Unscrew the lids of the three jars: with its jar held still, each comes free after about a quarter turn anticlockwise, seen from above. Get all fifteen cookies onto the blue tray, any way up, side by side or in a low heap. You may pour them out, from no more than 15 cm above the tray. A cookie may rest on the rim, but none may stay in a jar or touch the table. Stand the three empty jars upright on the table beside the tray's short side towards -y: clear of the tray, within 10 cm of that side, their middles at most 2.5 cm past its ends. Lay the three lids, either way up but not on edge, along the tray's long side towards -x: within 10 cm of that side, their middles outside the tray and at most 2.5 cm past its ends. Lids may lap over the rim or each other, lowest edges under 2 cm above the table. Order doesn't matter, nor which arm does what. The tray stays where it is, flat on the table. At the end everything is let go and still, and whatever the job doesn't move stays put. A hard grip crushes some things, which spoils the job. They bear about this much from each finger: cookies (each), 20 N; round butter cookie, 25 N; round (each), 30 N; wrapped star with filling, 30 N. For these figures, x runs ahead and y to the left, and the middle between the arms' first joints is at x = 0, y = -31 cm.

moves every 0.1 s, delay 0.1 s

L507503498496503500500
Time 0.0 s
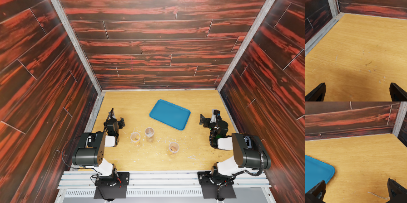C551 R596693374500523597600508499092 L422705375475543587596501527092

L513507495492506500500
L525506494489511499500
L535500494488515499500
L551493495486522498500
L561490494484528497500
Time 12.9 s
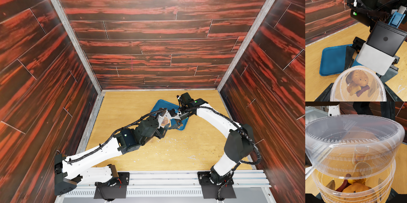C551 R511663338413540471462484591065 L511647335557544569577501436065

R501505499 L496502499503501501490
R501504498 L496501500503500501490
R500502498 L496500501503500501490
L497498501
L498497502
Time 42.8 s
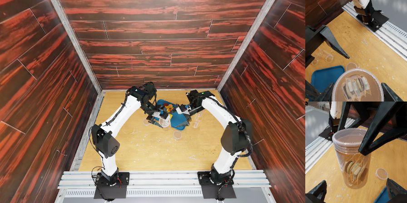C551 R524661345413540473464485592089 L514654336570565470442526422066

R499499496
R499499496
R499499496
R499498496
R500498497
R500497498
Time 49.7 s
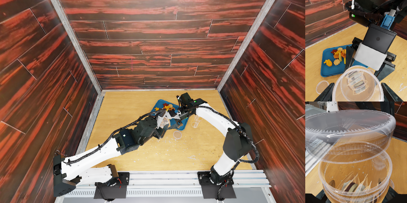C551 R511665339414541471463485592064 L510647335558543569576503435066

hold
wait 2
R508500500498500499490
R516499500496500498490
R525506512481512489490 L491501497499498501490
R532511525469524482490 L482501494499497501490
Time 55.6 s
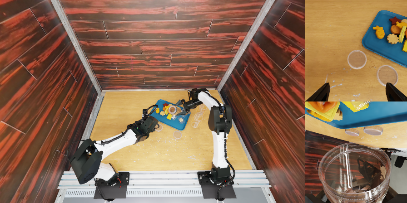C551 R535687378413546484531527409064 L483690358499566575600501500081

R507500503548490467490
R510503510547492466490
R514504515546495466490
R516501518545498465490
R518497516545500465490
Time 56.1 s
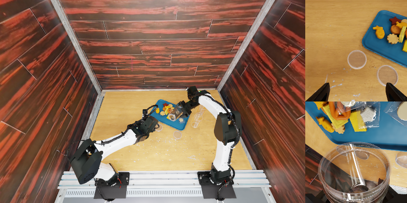C551 R537690373441580505559547435064 L483690358499566575600501500081

R519492516546502465490
R520488513547503464490
R520485511548505463490
R521479509551506463490
R523472507554508464490
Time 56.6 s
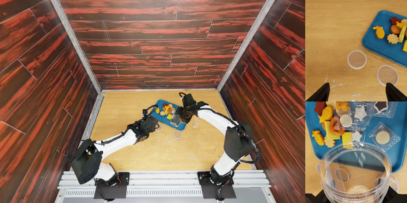C551 R541694367477589538582539459064 L483690358499566575600501500081

R527465505558509466490
R529458504561510469490
R534456504559512472490
R536455503557514475490
R539458501551516479490
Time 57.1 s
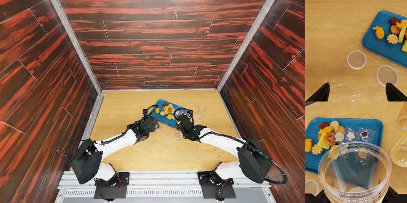C551 R550696359508561579596516478064 L483689358499566575600500500081

R540463496546518482490
R539469493539518489490
R536475490533518493490
R528489490526515498490
R521498491521511502490
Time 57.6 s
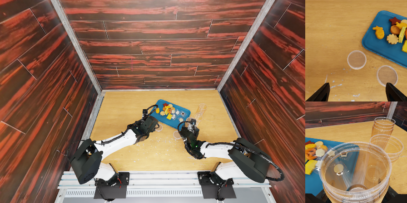C551 R562699355527529592596497472064 L483689358499566575600500500081

R514503493516508505490
R510502495513506506490
R506496497512506507490
R507500495507505504490
R507500493504503501490
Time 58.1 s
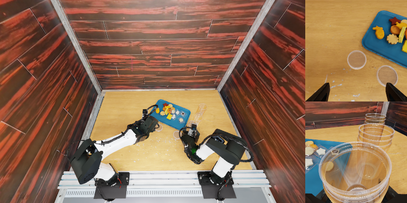C551 R565705355531522592595499468064 L483689358499566575600500500081

R507501492
R507501492501502499520
R507500492500502498520
R507499492500502499516
R506494493503503501500
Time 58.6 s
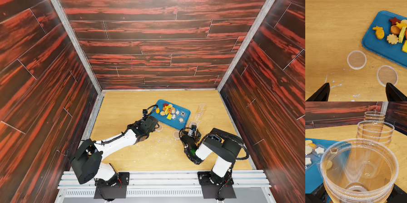C551 R565706354532523592595497468082 L483689358499566575600500500081

R506494489503504501500
R506494486502506501500
R506494481501507501500
R507493478501508501500
R506492476502508501500
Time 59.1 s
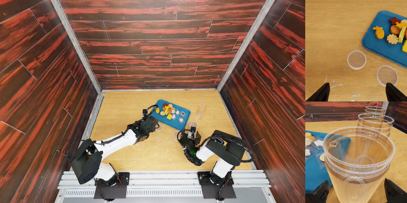C551 R565708350532526591595493469083 L483689358499566575600500500081

R505492475502509500500
R507488472503509499500
R510483471505508498500
R513470471506506496500
R513458472508503494500
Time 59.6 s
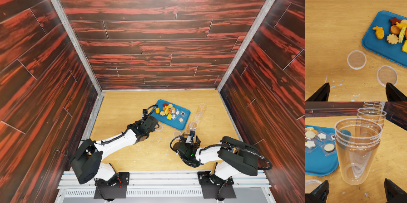C551 R562707340533530589594492467083 L483689358499566575600500500081

R514444488508500494500
R516436502509498493500
R528437503508500494500
R535444497506503493500
R528457495506504496500
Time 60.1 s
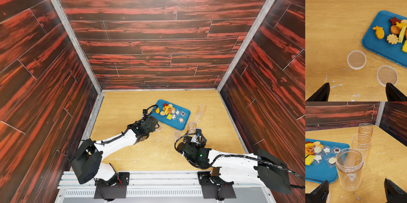C551 R566686337530525592595497470083 L483690358499566575600500500081

R520465496506504500500
R512475499506504501500
R508481500506504501500
R506486501505504501500
R506487501505504501500
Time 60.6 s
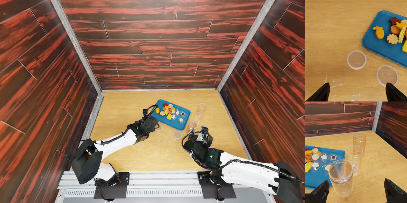C551 R569680336530524592595496470083 L483690358499566575600500500081

R505487501506504502500
R505487501506504502500
R504487501506504503500
R503489501505503503500
R502493501504502502500
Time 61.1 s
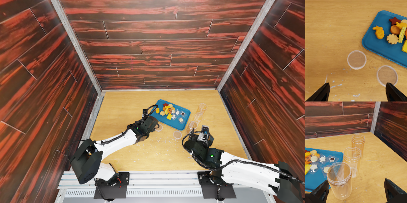C551 R570679336532522592595497468083 L483690358499566575600500500081

R501497500502501502500
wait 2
R500502500
hold
R500502500
R500502500
R500502500
hold
R499502500
R499502500
R499502500
R499502500
R499502500
R499502500
R499502500
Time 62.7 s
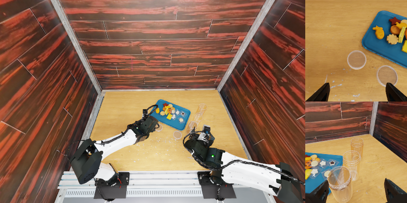C551 R571677337533520592594500466083 L483689358500566575600500500081

hold
hold
hold
hold
hold
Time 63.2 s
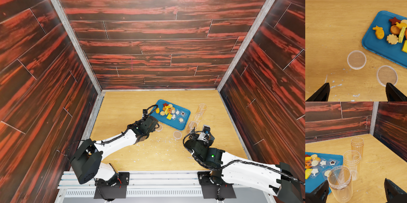C551 R571677337533520592594500466083 L483689358500566575600500500081

done
